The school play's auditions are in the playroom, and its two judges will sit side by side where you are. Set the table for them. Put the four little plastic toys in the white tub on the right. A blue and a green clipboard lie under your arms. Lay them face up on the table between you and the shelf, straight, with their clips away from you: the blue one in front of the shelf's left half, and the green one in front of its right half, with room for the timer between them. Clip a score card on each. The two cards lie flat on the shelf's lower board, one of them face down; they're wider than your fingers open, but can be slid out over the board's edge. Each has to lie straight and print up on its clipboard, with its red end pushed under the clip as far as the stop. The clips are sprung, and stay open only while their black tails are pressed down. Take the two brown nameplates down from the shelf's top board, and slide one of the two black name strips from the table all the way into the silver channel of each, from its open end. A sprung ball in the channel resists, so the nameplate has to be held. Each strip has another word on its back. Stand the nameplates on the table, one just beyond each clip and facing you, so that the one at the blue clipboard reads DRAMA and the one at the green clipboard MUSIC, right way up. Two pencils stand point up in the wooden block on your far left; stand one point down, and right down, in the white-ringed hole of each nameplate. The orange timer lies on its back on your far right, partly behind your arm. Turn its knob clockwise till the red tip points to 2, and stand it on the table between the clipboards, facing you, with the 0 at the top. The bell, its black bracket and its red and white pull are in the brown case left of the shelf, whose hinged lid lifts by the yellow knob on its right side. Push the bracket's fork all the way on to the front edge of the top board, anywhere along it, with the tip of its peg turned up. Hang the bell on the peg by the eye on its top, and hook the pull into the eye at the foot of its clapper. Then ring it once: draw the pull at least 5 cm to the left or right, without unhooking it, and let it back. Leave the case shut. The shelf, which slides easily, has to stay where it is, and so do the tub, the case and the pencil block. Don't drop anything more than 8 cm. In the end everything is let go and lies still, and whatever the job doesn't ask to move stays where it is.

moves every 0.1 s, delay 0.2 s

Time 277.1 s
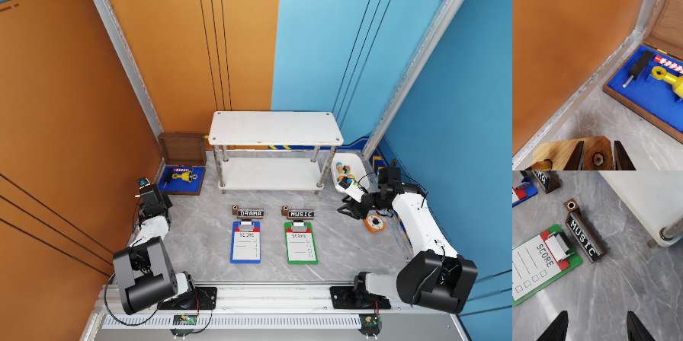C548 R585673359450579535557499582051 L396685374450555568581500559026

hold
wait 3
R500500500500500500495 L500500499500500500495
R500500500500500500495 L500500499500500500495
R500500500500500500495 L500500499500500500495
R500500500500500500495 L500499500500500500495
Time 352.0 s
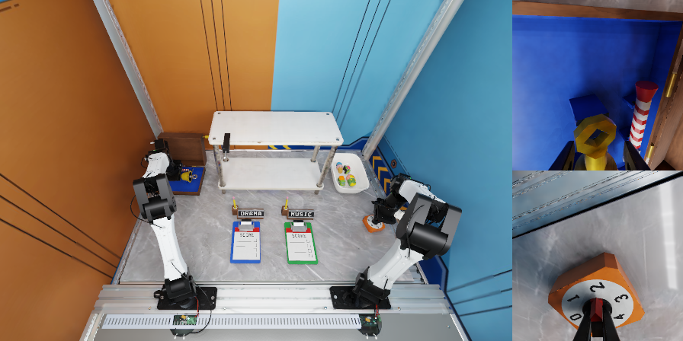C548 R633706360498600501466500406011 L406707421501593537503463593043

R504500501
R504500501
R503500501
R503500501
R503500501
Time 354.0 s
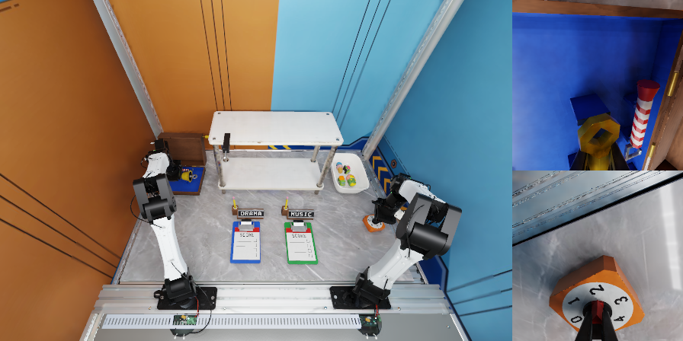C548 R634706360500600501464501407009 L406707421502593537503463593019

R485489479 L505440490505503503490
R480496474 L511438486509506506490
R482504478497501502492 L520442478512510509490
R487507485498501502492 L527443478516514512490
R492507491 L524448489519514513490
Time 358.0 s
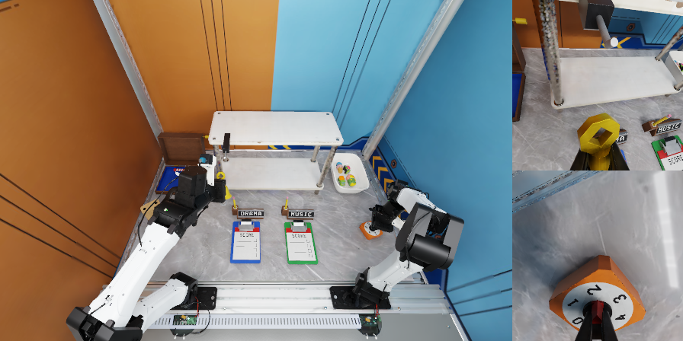C548 R628706352500600501464501407009 L473643365530550581595481477019

L507455511518505498490
L504456512517503496490
L503456512516503496490
L501456512516502495490
L501457512516502495490
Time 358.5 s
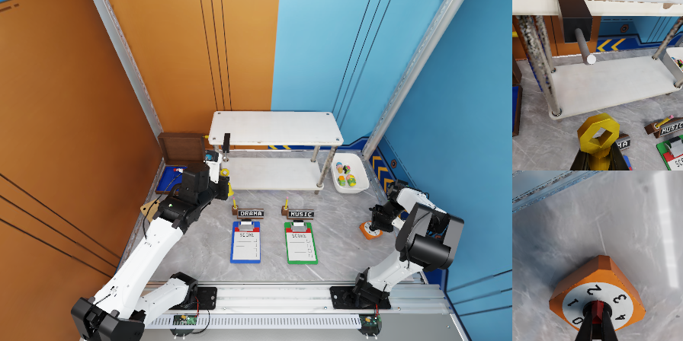C548 R628706352500600501464501407009 L476643369533548581594486470019

L502456510516502495490
L502456507516502496490
L502457505515502496490
L501456504515501496490
L501456504515501496490
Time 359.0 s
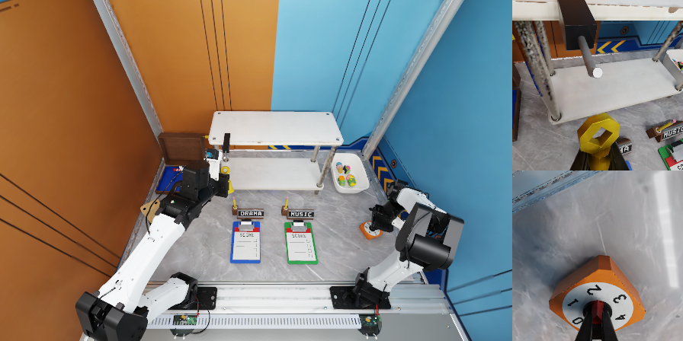C548 R628706352500600501464501407009 L476643371533548581594486470019

L501456504515501496490
L501460503514501496490
L500470501511501497490
L500482499507500498490
L500491499503500499490
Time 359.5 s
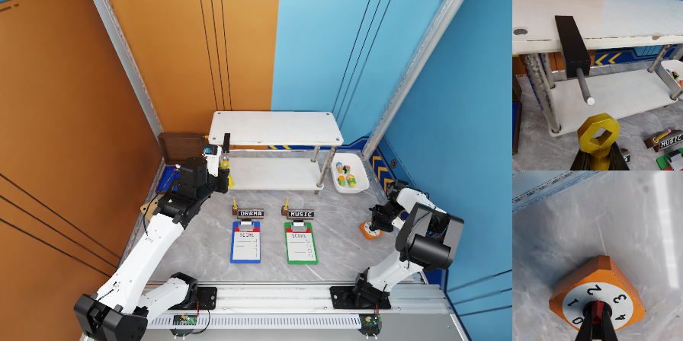C548 R628706352500600501464501407009 L477636373535540585594486468019

L500497500
hold
L500503500
L500503500
L500503500
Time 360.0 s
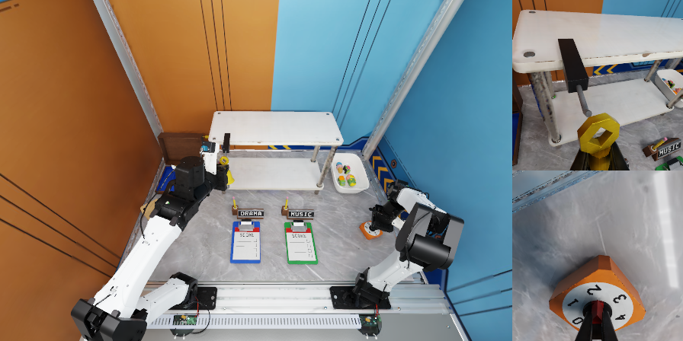C548 R628706352500600501464501407009 L476632373536535587593486467019

L500503500
L500503500
L500503500
L500503500
L500503500
L500503500
L500503500
L500502500
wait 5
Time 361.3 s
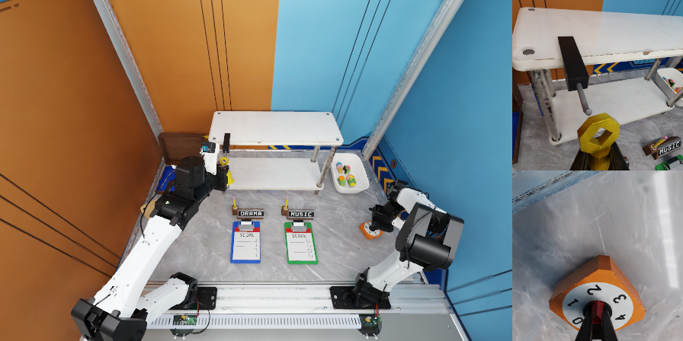C548 R628706352500600501464501407009 L476632373536536586593486467019

hold
R500501501 L500501502
R500502501 L500501504
R501502501500496500492 L500500505
R500502501500492500492 L499499506
R500502500500489500492 L499498507
R500502501500487500492 L499497507
R500502501500490500492 L500496505
R500502501500493500492 L500495504503501499490
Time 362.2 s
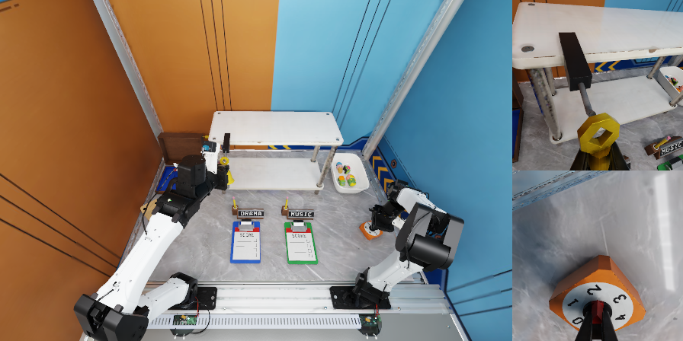C548 R628706352500600501471501404009 L476634374535538586594486468019

R501502501500496500492 L500493502503501499490
R501502500 L501493502503501499490
R500502501 L501493502503501499490
R500502501 L501494502503501499490
L501494501503501499490
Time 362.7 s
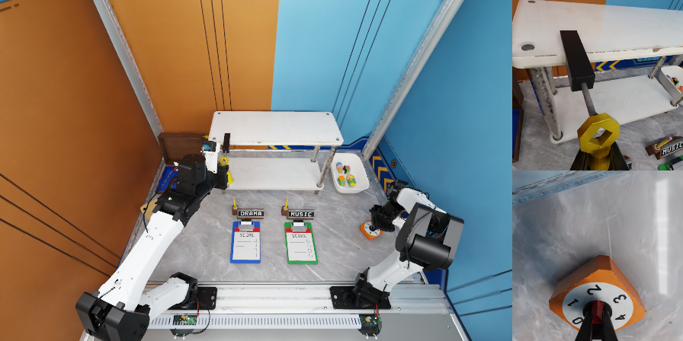C548 R628706352500600501476501403009 L476634375535538586594486468019

L500496501
L500498500
hold
hold
hold
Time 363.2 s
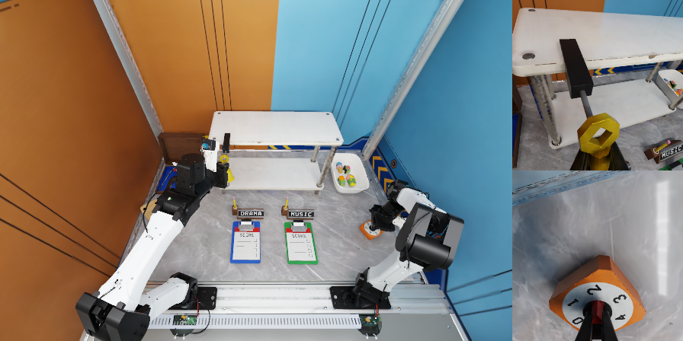C548 R628706352500600502477501403009 L476632376536535586593486467019

hold
hold
hold
L500502499
hold
L500502499
hold
hold
L500502500
L500503500
L500503500
L500502500
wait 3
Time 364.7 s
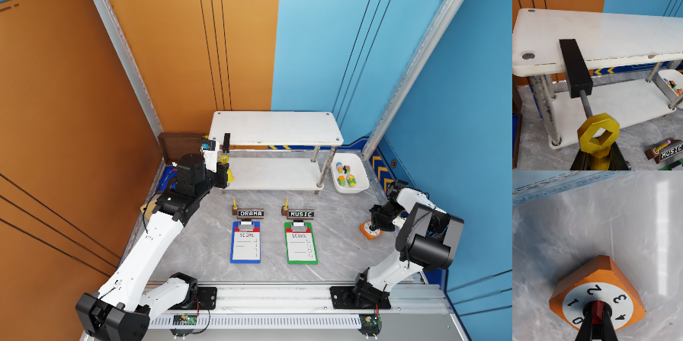C548 R628706352500600502477501403009 L476633375536535586593486467019

R500501499499497500492
R500501500499493500492
R500501500499489500492
R500501499499488500492
R500501499500491500492
R500501499500494500492
R499501499499497500492
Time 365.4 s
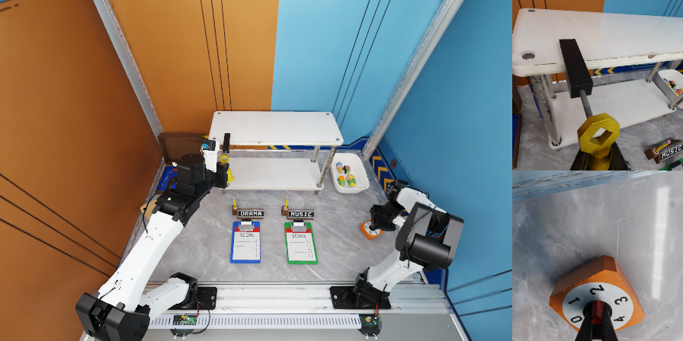C548 R629706353500600501486501401009 L476633375536535586593486467019

R499501499
R499501498
R500501498
R500501498
hold
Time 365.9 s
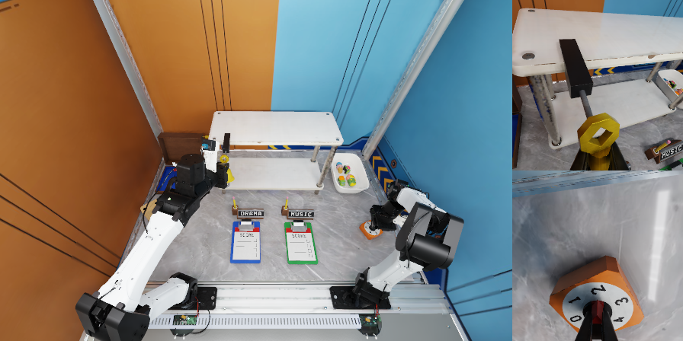C548 R629706353500600501489501401009 L476633375536535586593486467019

hold
R499501498 L500501502
R500501499 L500501503
L500501505
L500502506
L500502508
L500501509
L500501508
L501500508
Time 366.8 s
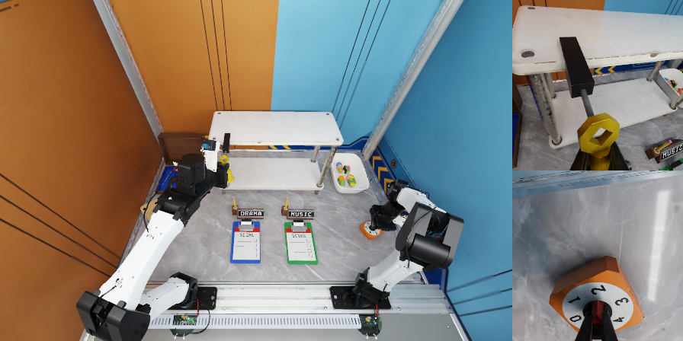C548 R629706353500600501489501401009 L476634376535536586594486467019

L501499508
L501501508
L501502508
L502502508
L502503508
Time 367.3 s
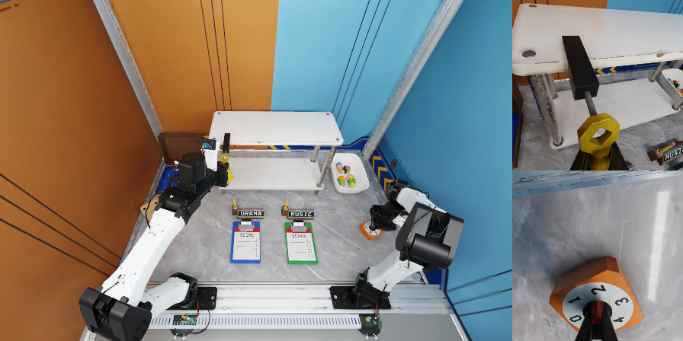C548 R629706353500600501489501401009 L476634378535536586594486468019

L503504509
R499501498 L502504509
L502503508
R500501498 L502502510506502500490
L502502511511503500490
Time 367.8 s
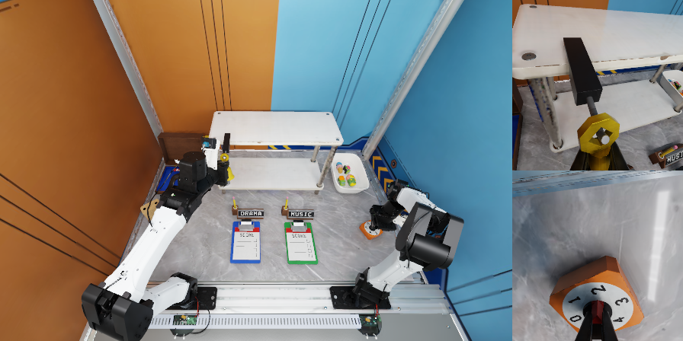C548 R629706353500600501489501401009 L476635380535536587594486469019

L502502512515503500490
L501498512518503500490
R499501498 L500498511518503501490
L500498511518503501490
L501498510519503501490
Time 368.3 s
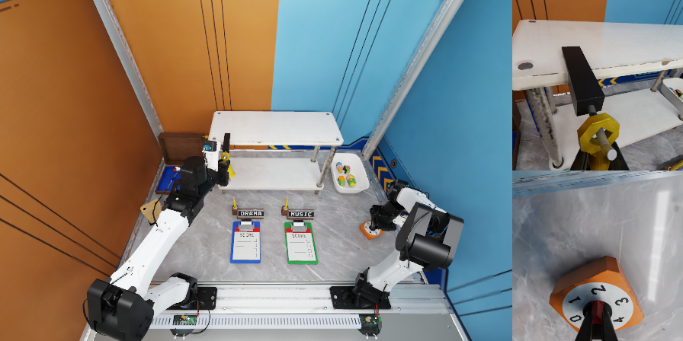C548 R629706353500600501489501401009 L476636384537522590593491464019

R500501498 L501498511519502501490
L501498509514502501490
L501498507509501501490
L501498504504501501490
L501499502503501500490
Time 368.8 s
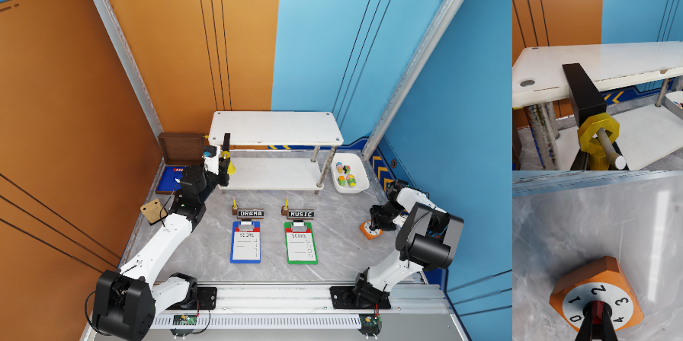C548 R629706353500600501489501401009 L476636386538506592592498462019

hold
hold
L500501501
L500502501
hold
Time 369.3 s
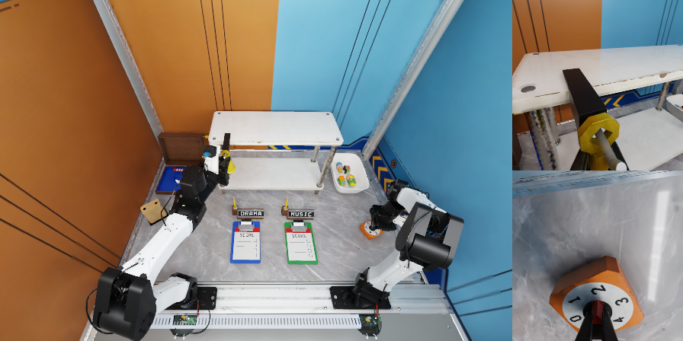C548 R629706353500600501489501401009 L476635387539503592592499461019

hold
hold
hold
hold
R500500499500500500540 L500501500500500500530
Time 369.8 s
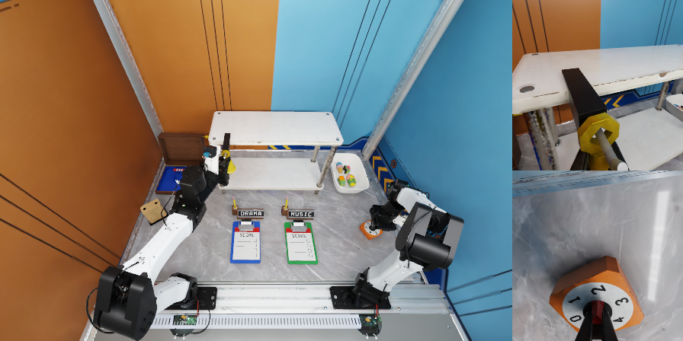C548 R629706353500600501489501401009 L476635387539503592592499461019

R500498499500500500540 L500501500500500500530
R499495500500500500540 L500501500499500500524
R499492501501500500540 L500503500
R499487500501500500537 L497504493
R499483500501500500518 L494504487
R500475502 L490504476
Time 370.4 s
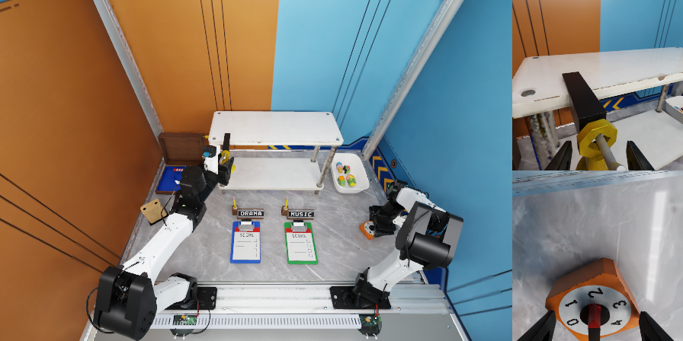C548 R628706352500600499489499401087 L476635387539502592592499461047

R501468504503500499500 L487502467
R501471504504481499500 L485502462498501501500
R500478502504462499500 L484505462498501502500
R499483501503446499500 L481515478495503508500
R499484503504438499500 L479525493492505513500
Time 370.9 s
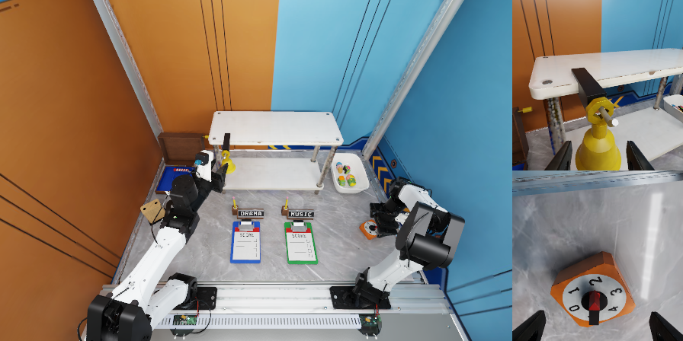C548 R628702352499600498502498400089 L470632375538499592592500462047

R500484504504435499500 L477535509490507519500
R501484505505434499500 L479536514490510522500
R501484505505450499500 L491523509493511517500
R501485506505451499500 L492514509496512517500
R501484506505449499500 L489512511497512518500
